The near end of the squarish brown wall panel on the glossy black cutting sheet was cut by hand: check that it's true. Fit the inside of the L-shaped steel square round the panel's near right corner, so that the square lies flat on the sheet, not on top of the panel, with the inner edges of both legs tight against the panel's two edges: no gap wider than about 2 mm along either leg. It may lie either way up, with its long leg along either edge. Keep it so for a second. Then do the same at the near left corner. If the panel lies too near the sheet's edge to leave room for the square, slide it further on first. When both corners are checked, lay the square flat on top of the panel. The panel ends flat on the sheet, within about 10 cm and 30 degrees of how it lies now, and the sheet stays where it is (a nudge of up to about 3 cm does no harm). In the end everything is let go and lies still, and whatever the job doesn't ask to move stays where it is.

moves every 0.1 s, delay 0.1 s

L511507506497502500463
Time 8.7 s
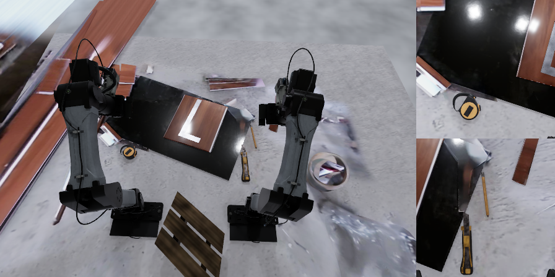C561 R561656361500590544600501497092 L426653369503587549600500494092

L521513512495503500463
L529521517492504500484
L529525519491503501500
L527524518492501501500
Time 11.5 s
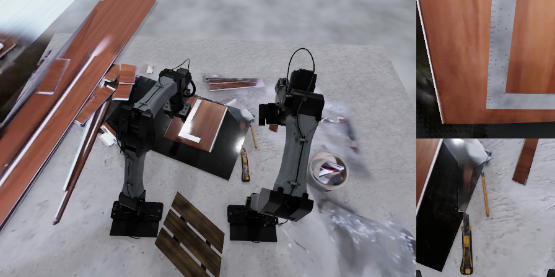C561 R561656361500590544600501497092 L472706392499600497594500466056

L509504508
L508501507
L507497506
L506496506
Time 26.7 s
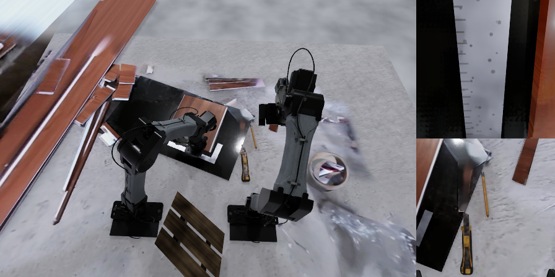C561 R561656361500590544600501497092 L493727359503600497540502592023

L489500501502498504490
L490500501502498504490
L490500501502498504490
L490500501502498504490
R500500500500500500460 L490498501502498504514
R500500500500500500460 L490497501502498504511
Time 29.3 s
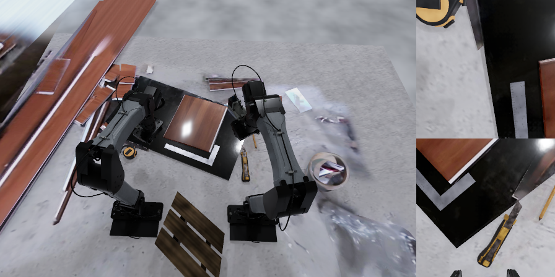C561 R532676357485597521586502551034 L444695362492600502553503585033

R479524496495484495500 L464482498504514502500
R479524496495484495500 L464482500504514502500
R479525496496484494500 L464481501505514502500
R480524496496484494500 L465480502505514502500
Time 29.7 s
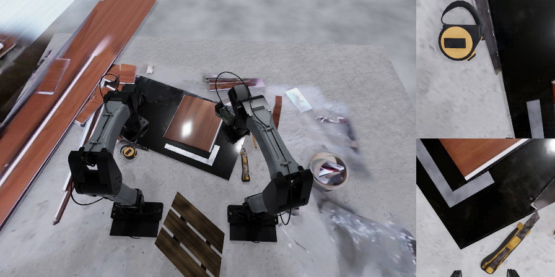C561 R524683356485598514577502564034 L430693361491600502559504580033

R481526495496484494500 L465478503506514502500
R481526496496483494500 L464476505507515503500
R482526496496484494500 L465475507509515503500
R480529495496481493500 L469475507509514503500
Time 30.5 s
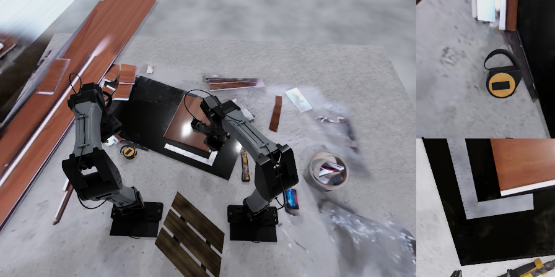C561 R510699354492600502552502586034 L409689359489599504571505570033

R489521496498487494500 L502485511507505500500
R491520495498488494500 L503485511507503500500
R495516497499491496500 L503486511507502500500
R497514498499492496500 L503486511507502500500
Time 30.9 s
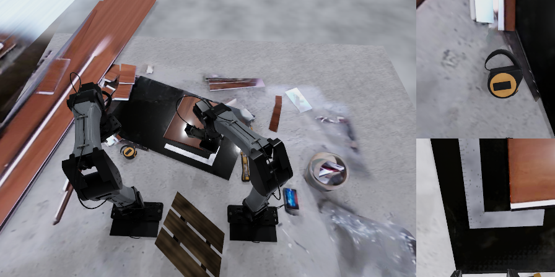C561 R507704354495600500542502591034 L408689359489599504572505569033

R498513497499493496500 L503486510507502500500
R498514497499493496500 L503486510507502500500
R498514497499493496500 L503486511507502500500
R498513497499493496500 L503486511507502500500
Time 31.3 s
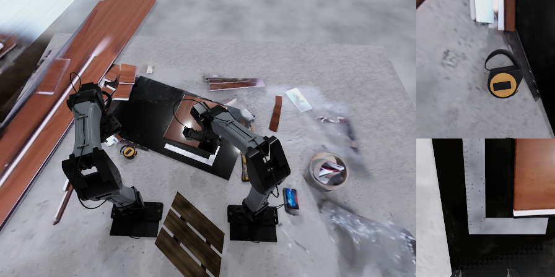C561 R506706354497600500538501592034 L408689359489599504572505569033

R498513497499493496500 L503486510507502500500
R499510497499494497500 L503486510507502500500
R500508497499496497500 L503486511507502500500
R501506497499497498500 L503486511507502500500
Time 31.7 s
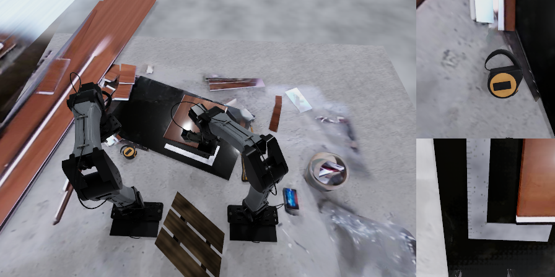C561 R505708354498600499534501594034 L408689359489599504572505569033

R501506498499497498500 L503485511507502500500
R501506498499497498500 L503486511507502500500
R500505498499497498500 L503486511507502500500
R500505498 L503486510507502500500
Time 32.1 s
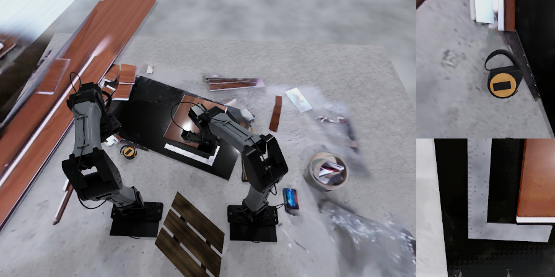C561 R505708354498600499534501594034 L408688359489599505572505569033

R500505498 L503486510507502500500
R500505498 L503486510507502500500
R500505498 L503486510507502500500
R500504498 L503486510507502500500
R501504498 L503488509506502499500
R501504498 L503491506505502499500
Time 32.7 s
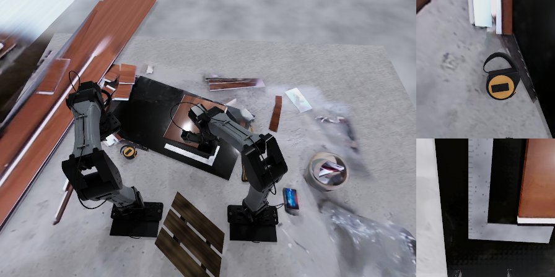C561 R505709353499600499533502594034 L408687360488599507573503569033

R501504498 L503494504503501500500
R500503498 L503495503
R500503498 L502495503
R500503499 L502496502
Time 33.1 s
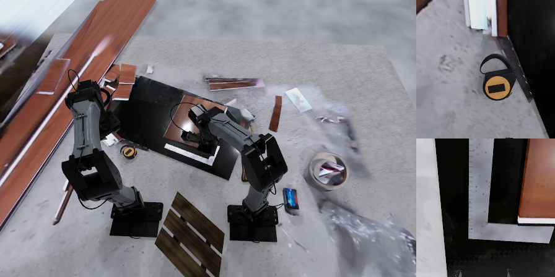C561 R505709353499600499533502595034 L408686361489599508573502568033

R501503499 L501496502
R501503499 L502496502
R500502499 L502496502
R500502499 L502496502
R500502499 L501497501
R500502499 L501497501
R500502499 L501497501
R500502499 L501497501
R500502499 L501497501
L501497501
L501497501
L501497501
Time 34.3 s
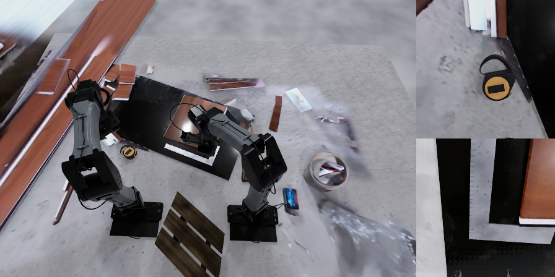C561 R505710353500600498532502595034 L408685361489599509573502568033

L501498501
hold
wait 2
R489505494494501501500
R477510488488501503500
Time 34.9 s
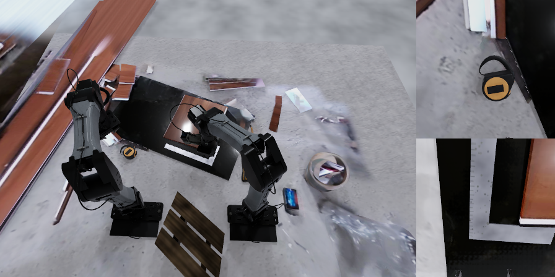C561 R505710353501600497531502595034 L408685361488599510573502568033

R467515484483502505500
R461512484482504508500
R464506487485505509500
R469506489488505508500
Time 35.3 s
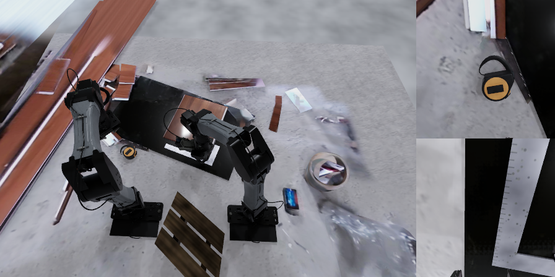C561 R497718347500598480530519593034 L408685361488599510573502568033

R473505492490505507500
R476506494492504507500
R480503496494504506500
R484502499496504506500
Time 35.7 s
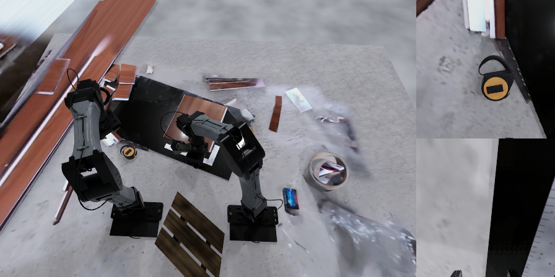C561 R493723344498596471531528591034 L408685361488599510573502568033

R487502501498503505500
R489503502499503504500
R492504501499503503500
R493505499498503503500
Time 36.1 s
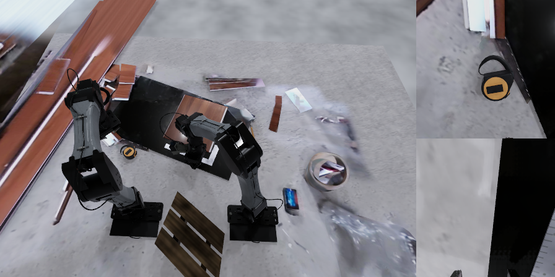C561 R491725345495596471531529591034 L408685361488599510573502568033

R495506497497503502500
R497507496497503502500
R497504496497502502500
R497503496497502501500
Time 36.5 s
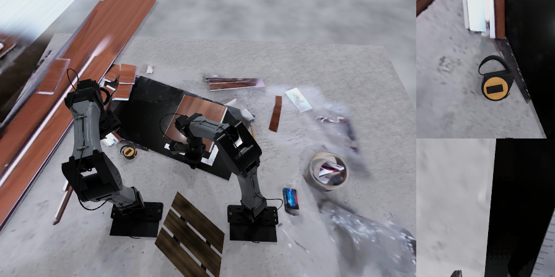C561 R490726345495596472531529591034 L408685361488599510573502568033

R497503496497503501500
R497503496497503502500
R497503496497503502500
R497503496497502501500
R497503496497502501500
R497503496497503502500
R496503503497503502500
R496504509497503501500
R494503516497503502500
R493503521498502502500
R492504527499502503500
R491504532501501504500
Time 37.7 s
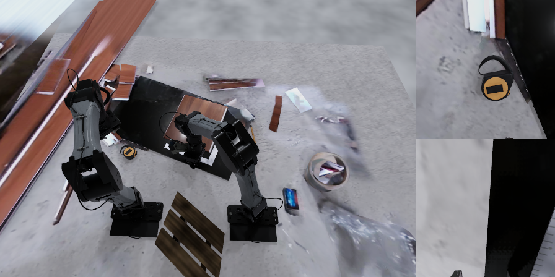C561 R490726346497594466533533588033 L408685361488599510573502568033

R491504537503501504500
R492504538504501503500
R495504538505501503500
R497504536505501502500
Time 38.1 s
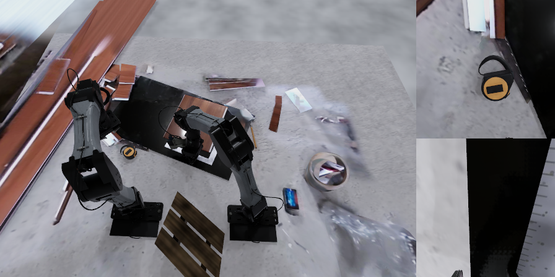C561 R487725351494593464532536587033 L408685361488599510573502568033

R499505535506501501500
R502505530506501501500
R503505529506501500500
R504505529506501500500
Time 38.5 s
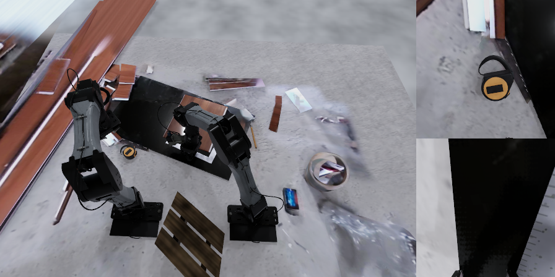C561 R486725355492593464532537587033 L408685361488599510573502568033

R504505531506501500500
R504506532506501499500
R505506532506501499500
R506506528506501499500
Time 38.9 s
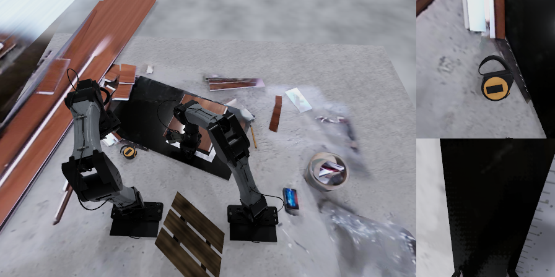C561 R485725357492593463531537587033 L408685361488599510573502568033

R507507526506501499500
R507507525506501499500
R507507524506501499500
R507507524506501499500
R507507524506501499500
R507507524506502499500
R507507524506502499500
R507507527506502499500
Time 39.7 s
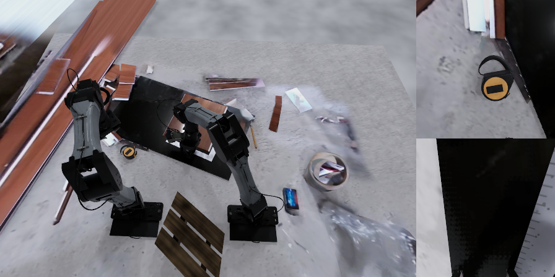C561 R485725358492593463531537587033 L408685361488599510573502568033

R507507530506502499500
R507507533506502499500
R508507531506502498500
R509507524505501497500
R509507517503501497500
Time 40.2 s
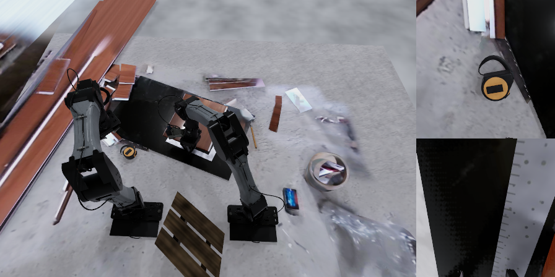C561 R484725363490594466531535588033 L408685361488599510573502568033

R508507515503501497500
R508507514503501498500
R508507514503502497500
R508507514502502497500
R508507514502502497500
R508507514503502498500
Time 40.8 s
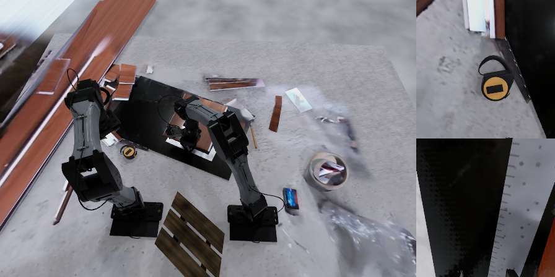C561 R484725363491594466530535589033 L408685361488599510573502568033

R508507514503502498500
R509502511502502497500
R509496509502502497500
R510480508503502498500
R511463508503502498500
R518452511510502498500
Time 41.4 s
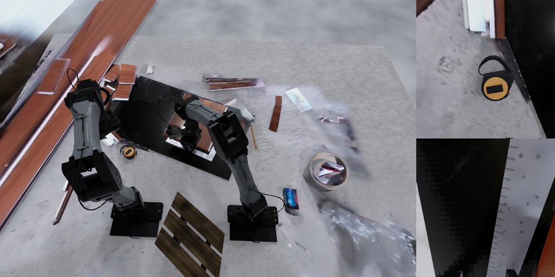C561 R487723361496593464532535588033 L408685361488599510573502568033

R520445519518502500500
R531449521522502500500
R541459518521503499500
R538474514516502497500
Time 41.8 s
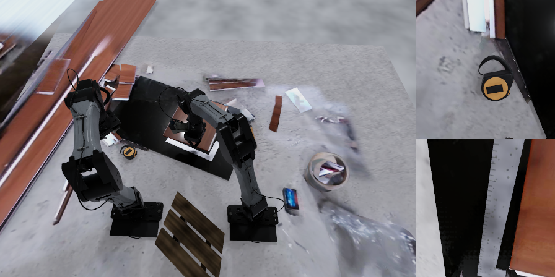C561 R494711366496598481532519593033 L408685361488599510573502568033

R536484512513502496500
R532489511512501497500
R531489510511501498500
R527487509510501499500
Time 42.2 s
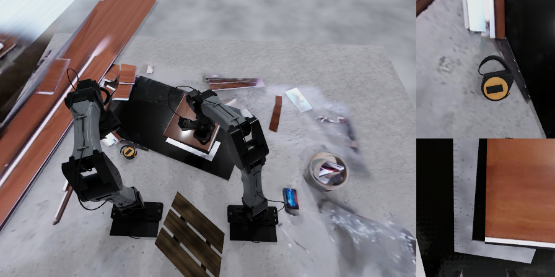C561 R504710368500600491533508594033 L408685361488599510573502568033

R520486508508501500500
R516490506506501501500
R513493506505501501500
R512495505504501501500
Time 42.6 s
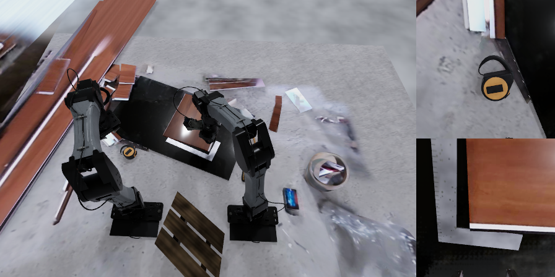C561 R508711369501600495533504594033 L408685361488599510573502568033

R511494505503501501500
R511494505503501502500
R510494505504501502500
R509493504503502502500
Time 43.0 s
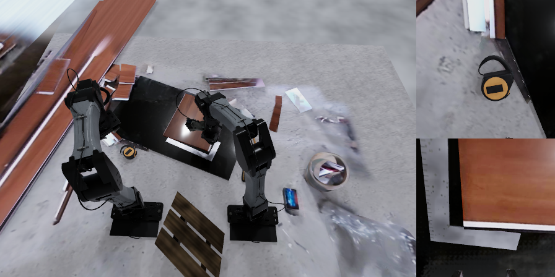C561 R510713370502600495533504594033 L408685361488599510573502568033

R507490503503502502500
R505488504504502502500
R505488504504502502500
R504487504504502502500
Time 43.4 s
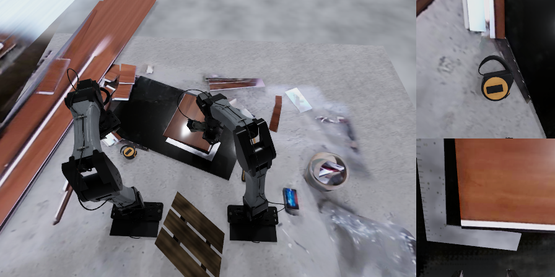C561 R511714369502600495533504594033 L408685361488599510573502568033

R504487504504502502500
R504487504504502502500
R504487504504502502500
R504487504504502502500
R504487504504502502500
R503489504503501502500
R502494502
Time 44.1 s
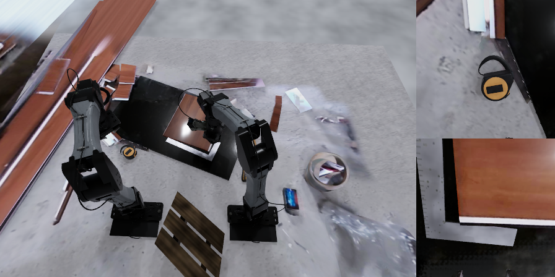C561 R511711370500600498534502594033 L408685361488599510573502568033

R501499501
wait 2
R493503490496501502500
R485507479492501503500
R478511468489502504500
R471514461486503506500
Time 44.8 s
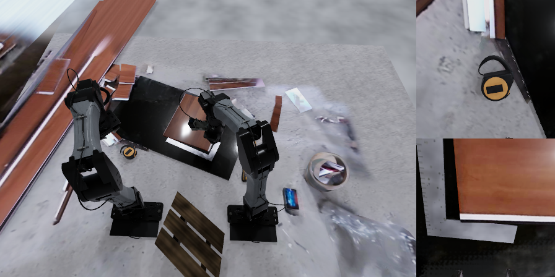C561 R510712368500600495534504594033 L408685361488599510573502568033

R474511466487503506500
R474513466486504506500
R474516466486504506500
R476516467486503505500
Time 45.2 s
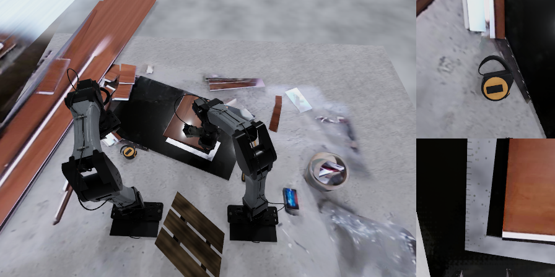C561 R504715358495599485535516593033 L408685361488599510573502568033

R478518471488503504500
R481520477490503503500
R484522478490502502500
R487518481491502501500
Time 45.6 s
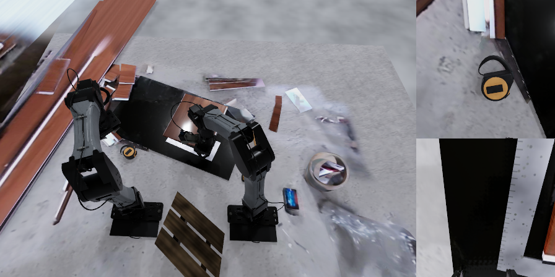C561 R499719353491598480535522591033 L408685361488599510573502568033

R491518486492502501500
R492517489494501501500
R494518490494501500500
R495518490494501499500
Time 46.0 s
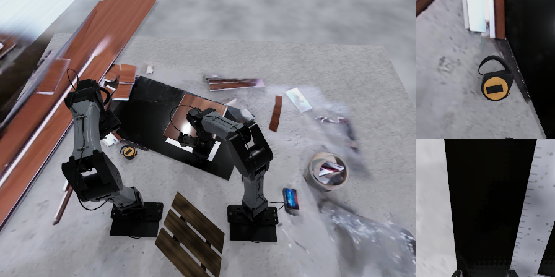C561 R498722351490597479535524590033 L408685361488599510573502568033

R495518490494501499500
R495518490494500500500
R495517490494500500500
R495514490494500500500
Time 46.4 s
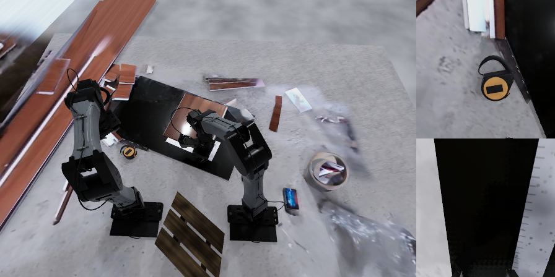C561 R498725351490597478536524590033 L408685361488599510573502568033

R495511490494500500500
R495510491494500500500
R495510491495500500500
R495510491495500500500
R495509491495500500500
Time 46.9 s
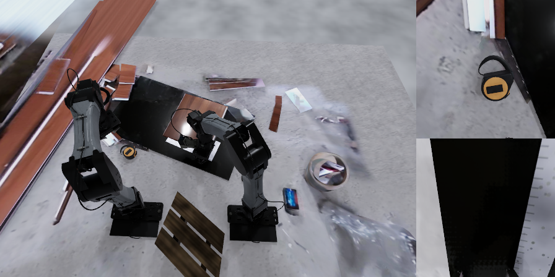C561 R498725351490597478536524590033 L408685361488599510573502568033

R495509491495500500500
R495509491495500500500
R495508491495500500500
R495508491494500500500
R495508491495500500500
R495508491495500500500
R495508491495500500500
R495508491495500500500
R495508491495500500500
R496507492495501500500
